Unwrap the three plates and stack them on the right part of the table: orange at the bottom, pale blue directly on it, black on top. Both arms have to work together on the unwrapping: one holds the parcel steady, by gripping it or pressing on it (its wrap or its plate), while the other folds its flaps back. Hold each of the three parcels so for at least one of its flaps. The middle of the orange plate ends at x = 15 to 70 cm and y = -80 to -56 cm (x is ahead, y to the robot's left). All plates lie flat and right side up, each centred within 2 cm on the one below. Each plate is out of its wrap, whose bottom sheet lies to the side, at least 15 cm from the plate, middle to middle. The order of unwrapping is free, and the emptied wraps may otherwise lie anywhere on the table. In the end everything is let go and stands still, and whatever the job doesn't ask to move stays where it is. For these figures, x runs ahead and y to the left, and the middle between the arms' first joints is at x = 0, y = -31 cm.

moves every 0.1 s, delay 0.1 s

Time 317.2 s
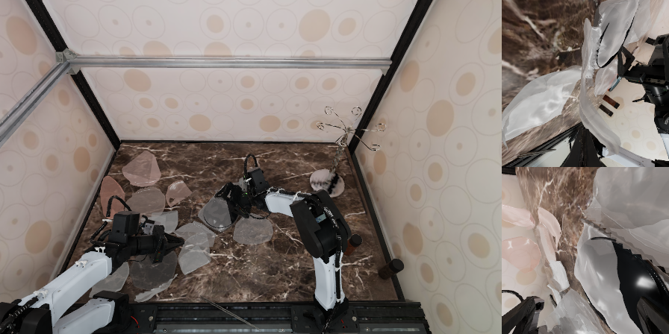C551 R481709372424562520560578483094 L450702330576556532532424557003

R499504503
R499501502
hold
hold
R495500501
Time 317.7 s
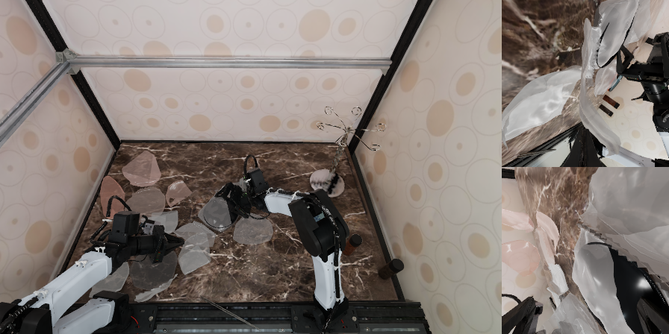C551 R481711373425563522560578482094 L450702330576556532532424557003

R491499502
R485499504
R480497507
R484493507
R490488506
R496485504
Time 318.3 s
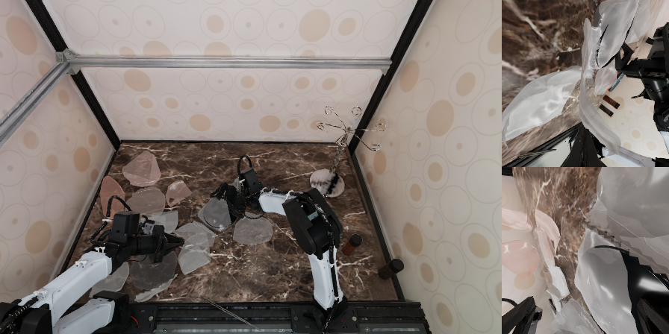C551 R476711374425563521560578482094 L450702330576556532532424557003

R496483504
R500486502
R503487501
R502490501
R500491501
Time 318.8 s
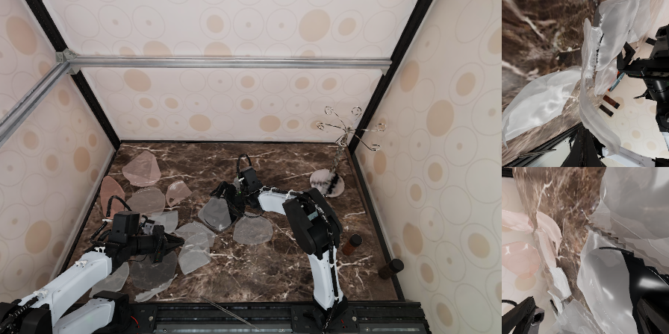C551 R475711374426563521561577481094 L450702330576556532532424556003

R496491502
R493491503
R491484504
R490477505
R487469507
R486465508
R480461510
R476461512
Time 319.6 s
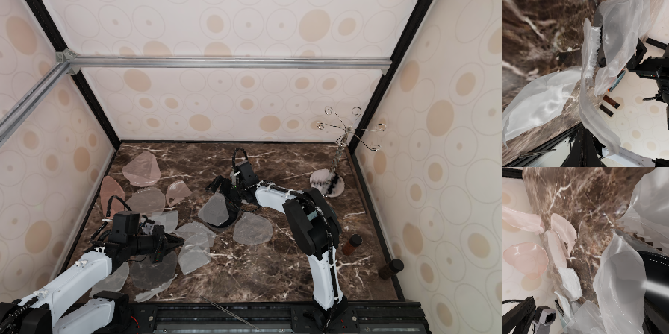C551 R471703377425562522560578483094 L450702330576556532532424557003

R471470514
R469481515497500498500
R479495509496501497500
R479503510495501496500
R476505513496501497500
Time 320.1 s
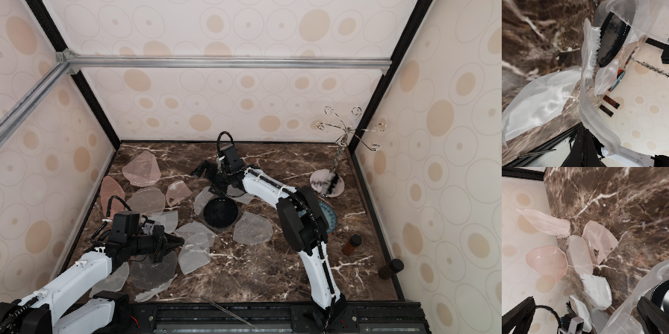C551 R458692384423560522558580485094 L450702330576556532532424557003

R478502514498501498500
R477509512
R476514512498500498500
R481510512
R483517510
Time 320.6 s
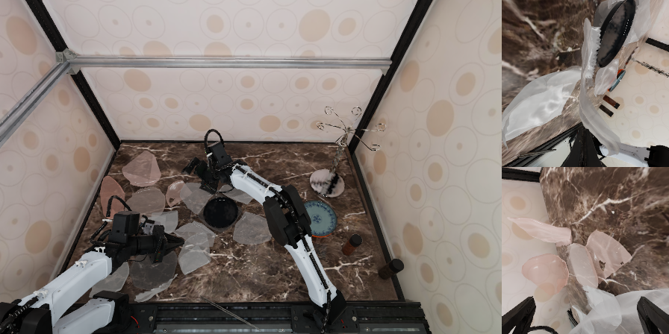C551 R448696391424561522559579484094 L450702330576556532532424557003

R486520508
R486519509
R488521506
R495505502
R499486501
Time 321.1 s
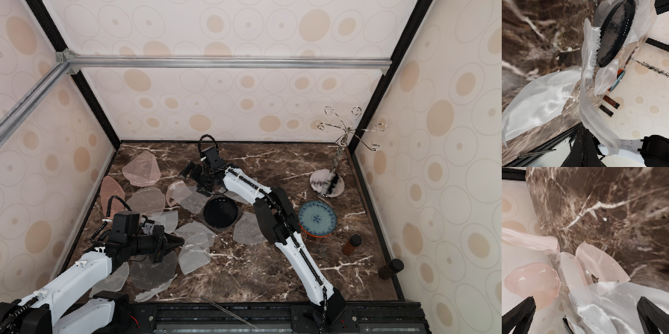C551 R443709393426564520562576481094 L450702330576556532532424557003

R504465500
R507451498502500502500
R507452499502500502500
R505451501504500503500
R503455502505500504500
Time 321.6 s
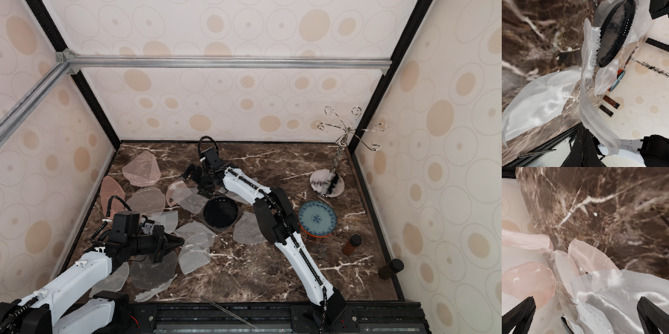C551 R444706392427566518563575480094 L450702330576556532532424557003

R502462502504500503500
R502466502504500503500
R503468502504500503500
R501469503504500503500
R500475503504500503500
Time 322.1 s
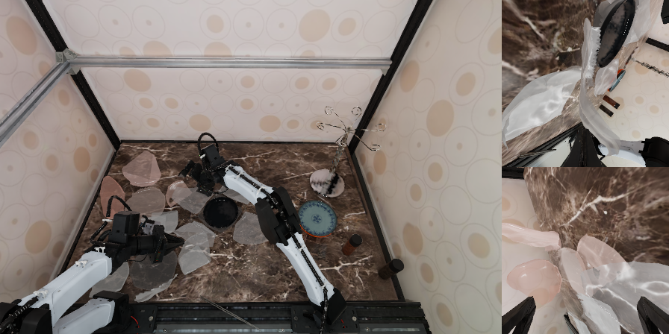C551 R445700391426564520562577481094 L450702330576556532532424556003

R500488502
hold
R501508501
R501509500
R501509500
R501509500
R501509500
R501508500
R501508500
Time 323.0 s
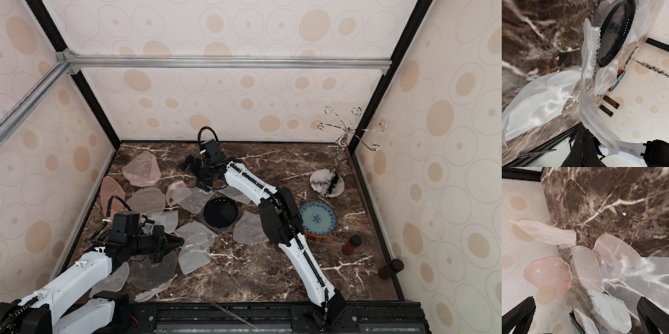C551 R444695392425562521560578483094 L450702330576556532532424556003

R500505501
R499504500
R499503501
R499503501
R499503500
R499503500
R499503500
R499503500
R499503500
R500503500
R500502500
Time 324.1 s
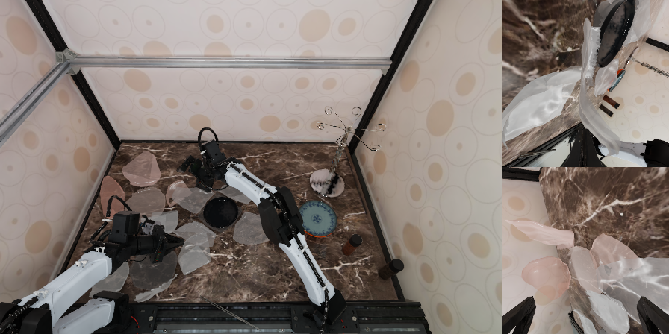C551 R444696392425563521560578483094 L450702330576556532532424556003

hold
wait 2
R514500496500496497495 L500500500500500500523
R529501491500491494495 L500500500500500500523
R528502491499492494494 L500501499500500500515
R536496486499490493494 L499501499
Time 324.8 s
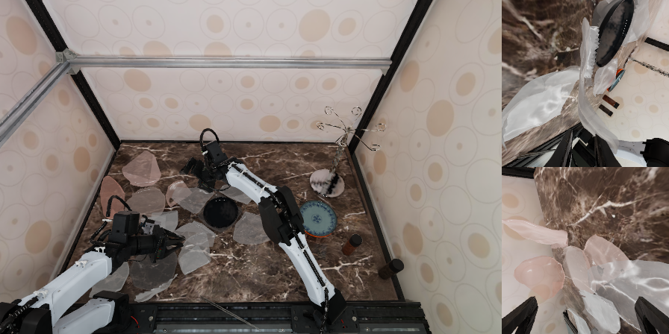C551 R448700392427565519564576485089 L450701330576556533532424556024

R537484482501487494494 L497500498
R542479477501484493494 L497499497
R531475479502486496494 L497500497
R534478479501486495494 L494498496
R537484475500485494494 L491497495
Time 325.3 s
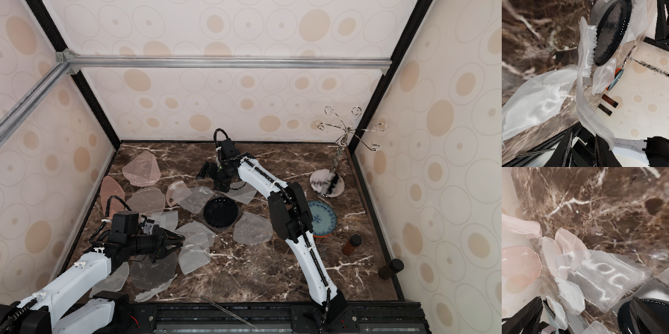C551 R462702390432573510572569493079 L450701330577555533531423556024

R544488473499483492494 L488494493
R535487475499486494494 L491495493
R537486476499486494494 L491496491
R538487473499485493494 L490496489498502501500
R544489471499484492494 L487494489498502501500
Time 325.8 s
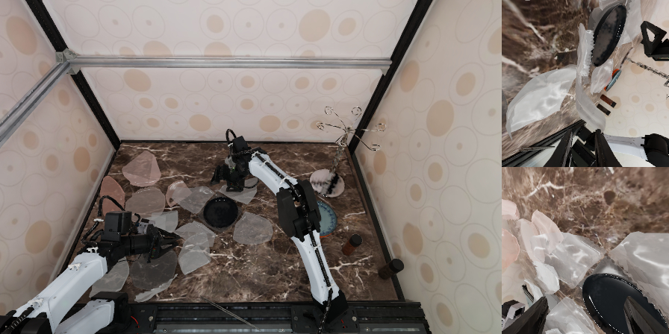C551 R476704387439579501579561505069 L446698329576555534530423556024

R534487474498487494494 L491495489498503501500
R536490476498487494494 L496498490498503501500
R534492477499487494494 L500502490498503501500
R534493476499487494494 L500502492
R532493478499489494494 L500502494
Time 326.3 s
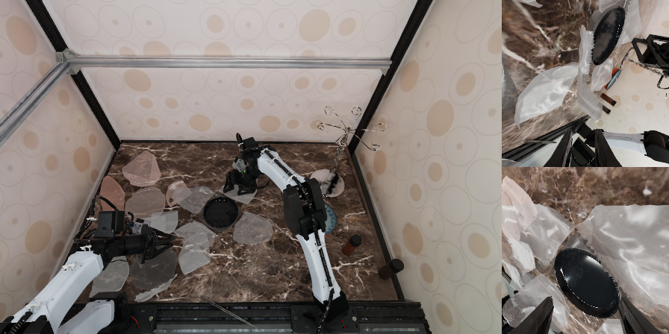C551 R488706382446584491582555517059 L443696328576555534531423556024

R525490480499492495494 L500502495
R519490482500493497494 L499502496
R515490484500495498494 L499501497
R513491485499496498494
R512490488499497498494
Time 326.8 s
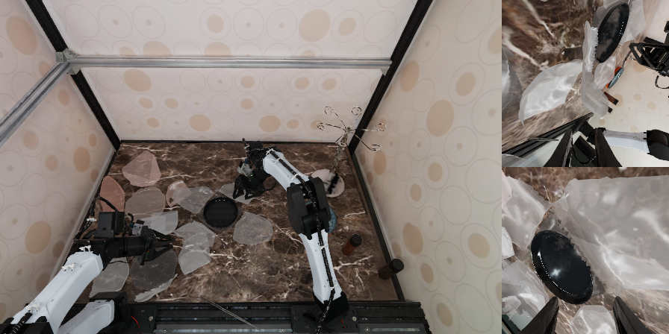C551 R496710379452586487583550525048 L443697327576556532533424556024

R511490489499497499494
R511492487498498499494
R511493487498498498494
R509492488498498498494
R506488490499499499494
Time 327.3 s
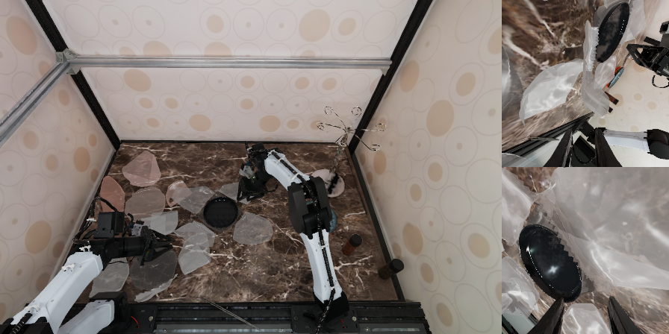C551 R498712379453587486583549528038 L443697326576556532533424556024

R505487490499499500494
R505487489498500500494
R505486490498500500494
R504485491498500500494
R504485492499500500494
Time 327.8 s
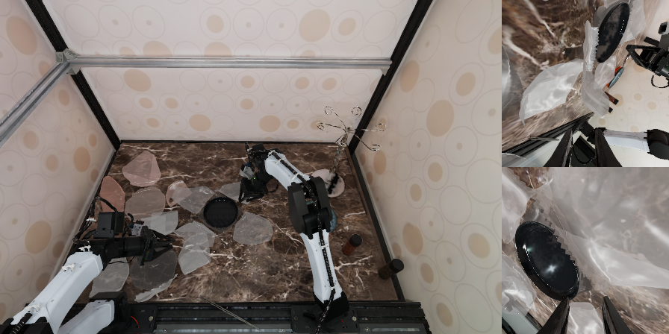C551 R499712378454588485583548529028 L443697326576556532533424556024

R502488493499500500495
R501494495
R500500497
R500504498
R500504499
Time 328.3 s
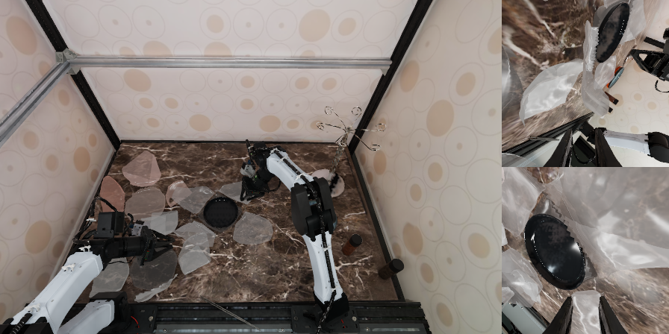C551 R499707376454588485583548529023 L443697326576556532533424556024

R499504500
R499504500
R499504500
R499503500
R499503500
R499503500
R499503500
R493513499
R488520498
R487523498499501501500
R485523498
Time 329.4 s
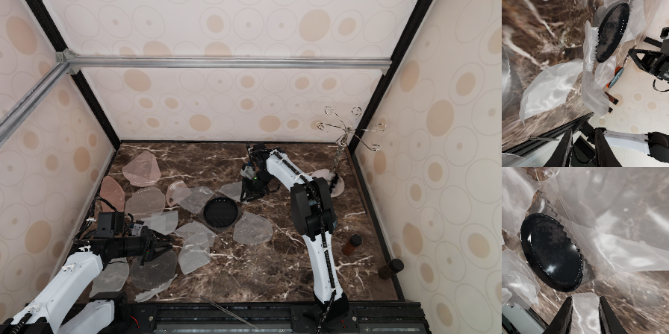C551 R499711376454588485583548528023 L443697326576556532532424556024

R486520499
R487517500
R489514501
R490513500
R490512499
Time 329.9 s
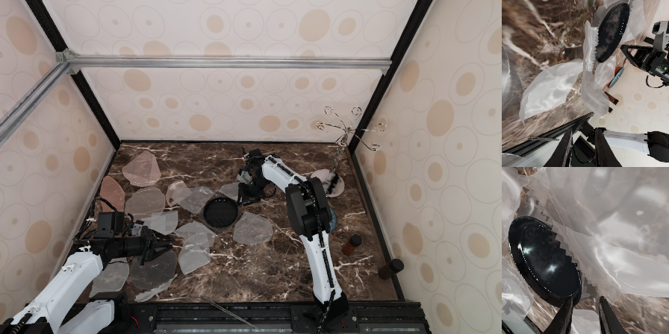C551 R496716375454587485583549528023 L443697327576556532532424556024

R491513498
R492511498
R492511499
R493510499
R493509499498501500494
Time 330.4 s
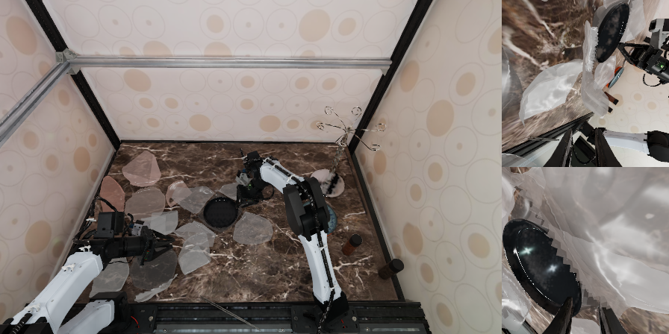C551 R494719375454587485583549528023 L443697327576556532532424556024

R494507498498501500494
R495506498498501500489
R496504499499501500490
R496504499499501500492
R498505500500501499495
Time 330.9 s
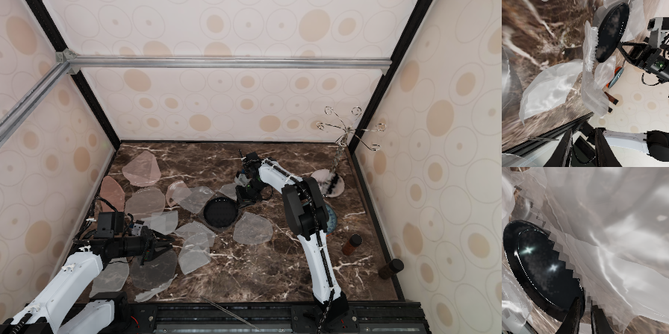C551 R493719374453587484582550528007 L443697327576556532532424556024

R500505500500501498495
R501505500
R501505500
R501505500
R501505500500500499504
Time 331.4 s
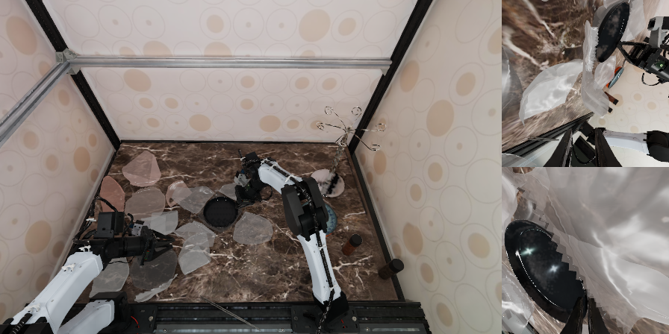C551 R492719374452586485582550527003 L443697327576556532532424556024

R501505499
R501504499
R501504499
R501504499
R501504499
R501504499
R501504499
R502504499
R502504499
R501503499
R502503499
R502503499
R502499499
R502495499
R502486499
R502477499
R501460499
R502445499
R500449499
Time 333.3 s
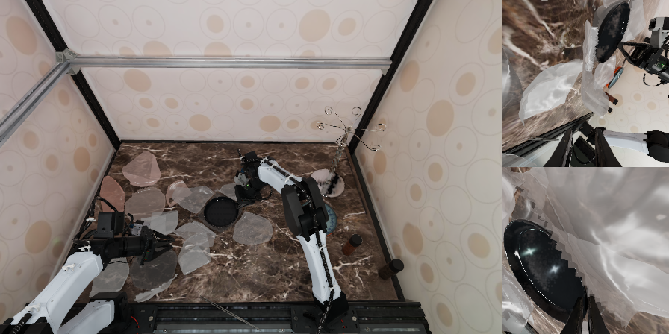C551 R493717374456588484584547527004 L443697327576556532532424556024

R497456499501500504500
R497465497500500504500
R496466499501500505500
R494466502503500506500
R493467503504500506500
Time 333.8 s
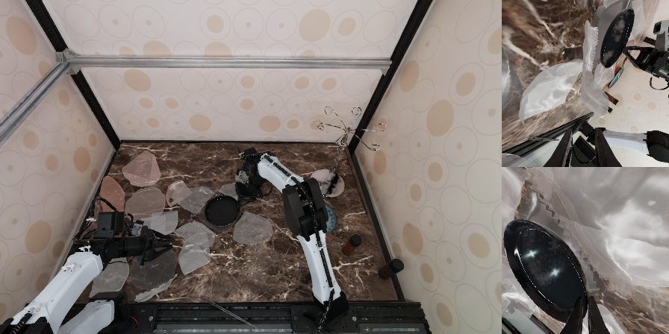C551 R494713373458589482585545525004 L443697327576556532532424556024

R494470503504500506500
R494473502503500506500
R495479501502499505500
R497489501501499504500
hold
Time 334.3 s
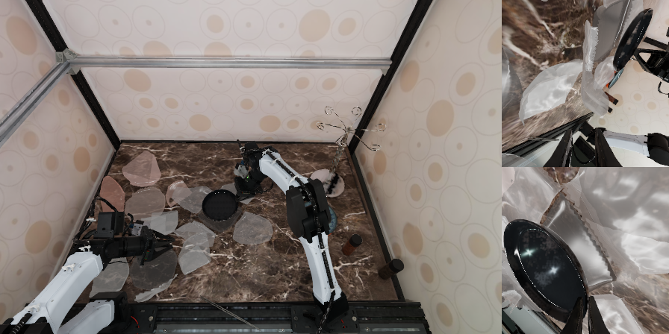C551 R493705375454588485583548527004 L443697327576556532532424556024

R501505499
R502505499
R502505500
R502505500
R501505499
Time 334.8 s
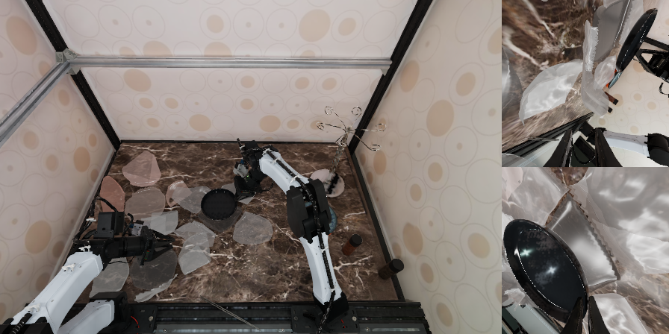C551 R492704374453587485582550527004 L443697327576556532532424556025

R501505499
R501505499
R500503500
R500503500
hold
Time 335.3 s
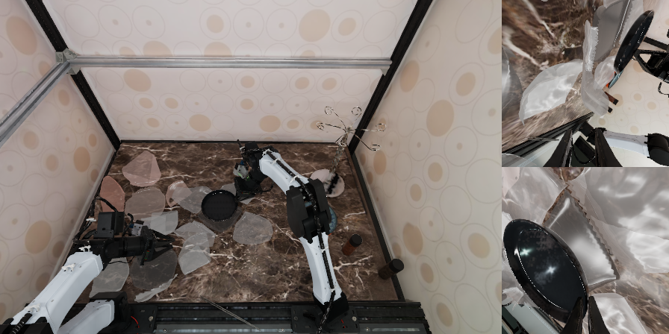C551 R492705374453587484582550528004 L443697327576556532532424556025

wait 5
R506488493500501499500
R511475485
R519467477500502499500
R523460472502503500500
R527461470503503501500
R521473479502503500500
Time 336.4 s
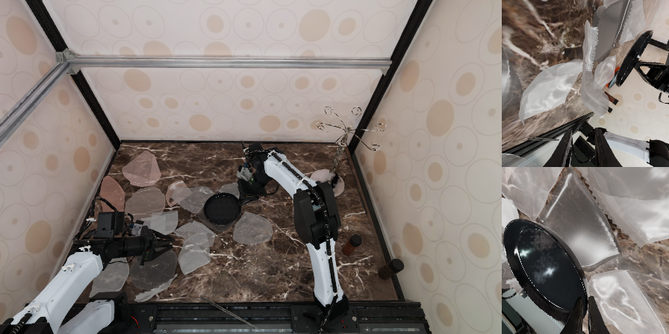C551 R498698365453587484583550526004 L443697327576556532532424556025

R522480481501503500500
R524485478501503499500
R530485471500503499500
R523483480502502500500
R523481481503502500500
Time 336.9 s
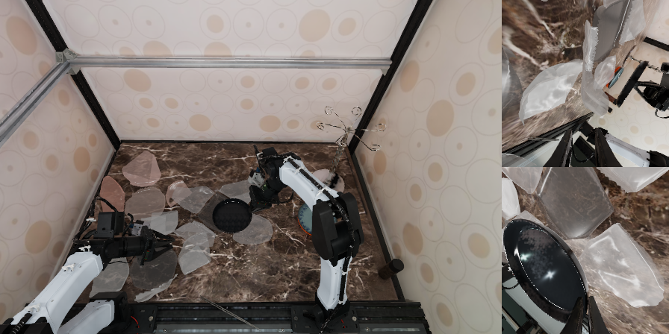C551 R507693356453587484584550522004 L443697327576556532532424556025

R527485478502502500500
R533488471501503499500
R525488479
R525488480502502500500
R529490479501502499500
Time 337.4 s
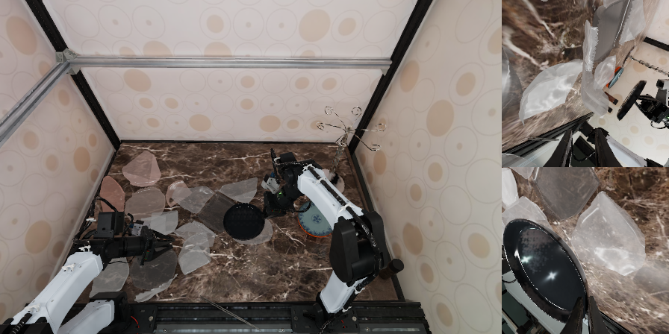C551 R517688347452587488584550520004 L443697327576556532532424556025

R536492473500503499500
R528491479
R528491479500501499500
R531494478500502499500
R538495474499502499500
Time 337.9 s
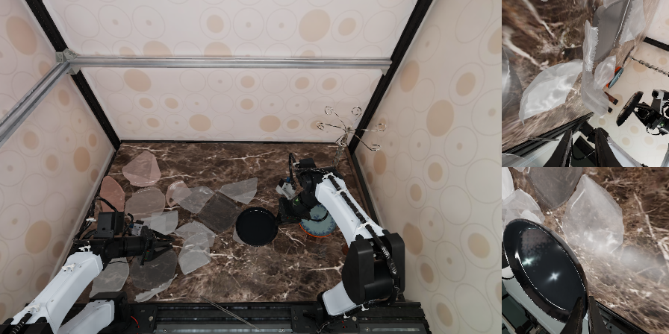C551 R528686341451587492585550517004 L443697327576556532532424556025

R529495478
R529494481499501499500
R533497482498501499500
R541499480498503498500
R531498482
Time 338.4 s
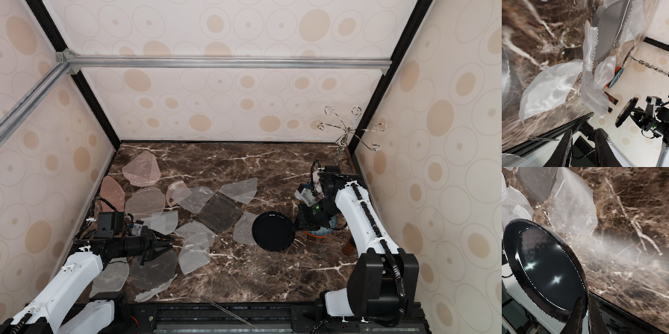C551 R544684335450587497586550510004 L443697327576556532532424556025

R530499485498499498500
R533501489498500499500
R542502492497502499500
R532502493497501499500
R529504500497499499500
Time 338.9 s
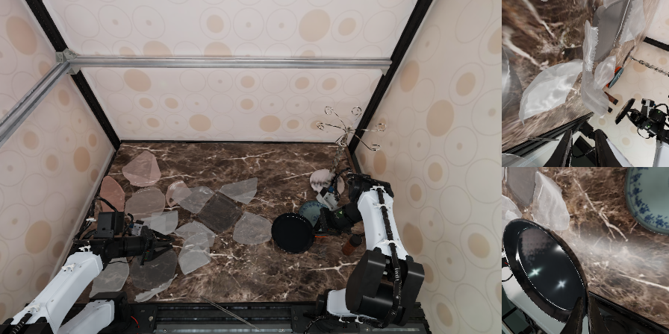C551 R559686333450587501587550503004 L443697327576556532532424556025

R530503507498499498500
R537505513498501499500
R530504509498501498500
R526506512498501499500
R525507518498501499500
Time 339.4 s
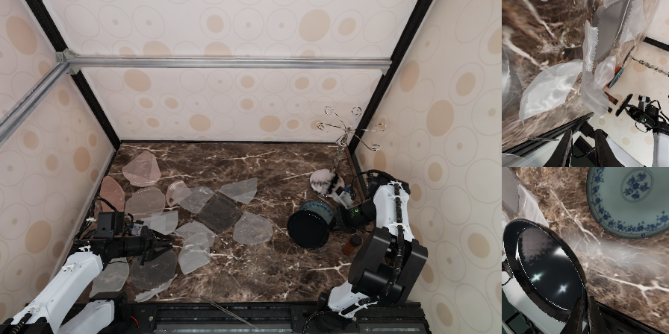C551 R570688338450587502587550501004 L443697327576556532532424556025

R529510526498503499500
R524509520498503499500
R521511521499502498500
R519513524499502499500
R523517531499503499500
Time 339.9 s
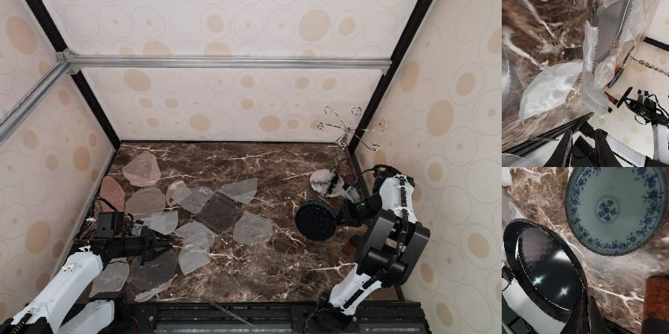C551 R578693346450587503587550498004 L443697327576556532532424556025

R518514523498503499500
R515516521498503499500
R511516519498503499500
R511518520498504499500
R509518518498504500500
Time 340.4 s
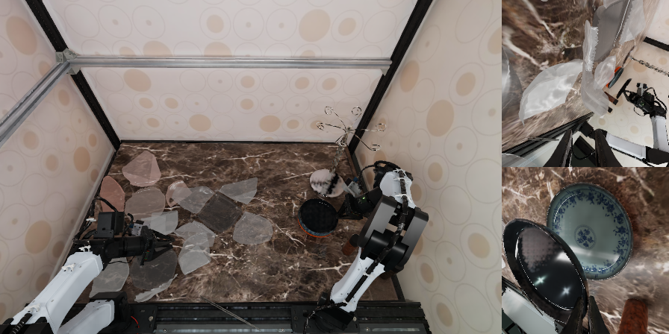C551 R584700356451587504587549497004 L443697327576556532532424556025

R508513514498504500500
R506510511498503500500
R504509509498503500500
R502509506498502500500
R502509505498502501500
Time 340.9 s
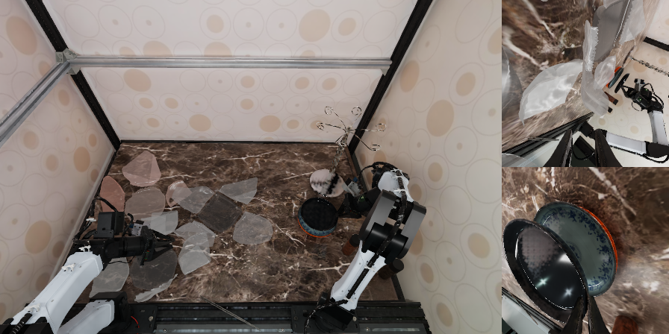C551 R586706360452587505587548495004 L443697327576556532532424556025

R501509504497502501500
R500510503497502501500
R500511503497502501500
R500508502497502501500
R499506500496502501500
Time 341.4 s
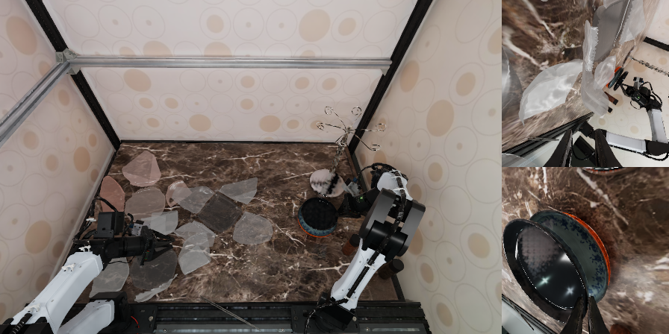C551 R587709362453588506588548496004 L443697327576556532532424556025

R498504498496502502500
R497503497496502502500
R497503497496502502500
R497503497496502502500
R497503497496501502500
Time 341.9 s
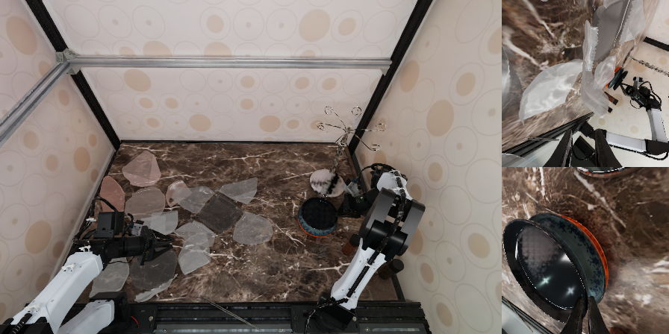C551 R587709362453588506588548495004 L443697327576556532532424556025

R497502497497501502500
R498500498
R498498499
R499497500
R499498501
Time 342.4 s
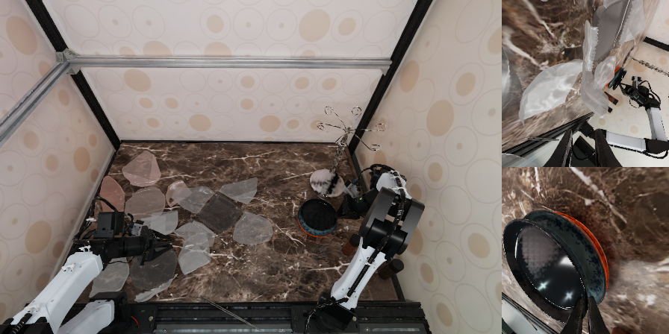C551 R587710361451587504587549492004 L443697327576556532532424556025

R500498501
R500498502
R500498502
hold
hold
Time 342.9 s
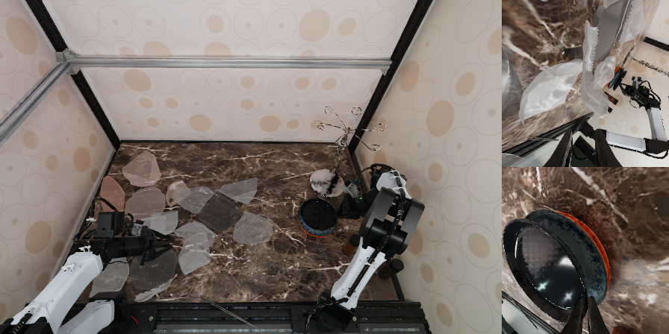C551 R587710361451587504587549492004 L443697327576556532532424556025

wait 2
R500503500
R500507499
R500510499
R500513499
R500516499
R500516498
R500515498
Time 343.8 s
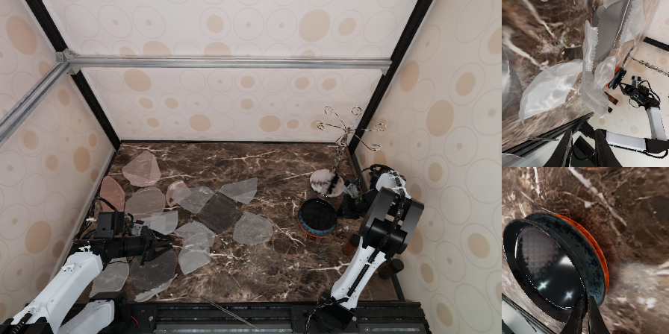C551 R587711362451587505587549492004 L443697327576556532532424556025

R500514498
R500513498
R500512498
R499510497
R499509497
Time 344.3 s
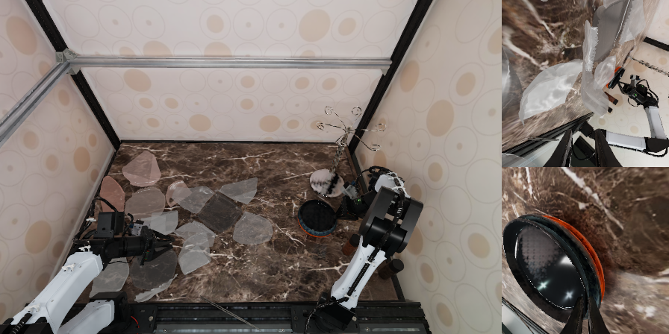C551 R587714362451587505587549492004 L443697327576556532532424556025

R499508497
R499507497
R499507497
R499506497
R500504499
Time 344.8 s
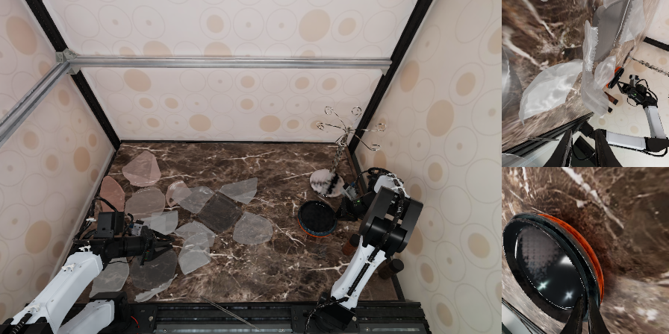C551 R587715361451587505587549492004 L443697327576556532532424556025

R501502500
hold
hold
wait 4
R500500499499500499514
R499499499500500499506
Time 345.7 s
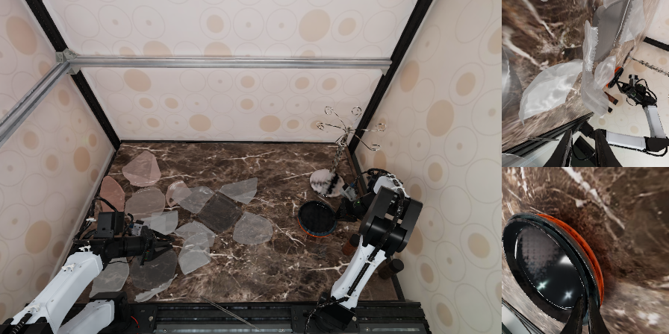C551 R586716361451587505586550493005 L443697327576556532532424556025

R500498499
R501497499
R502494500
R504492499
R508485499
R511478499
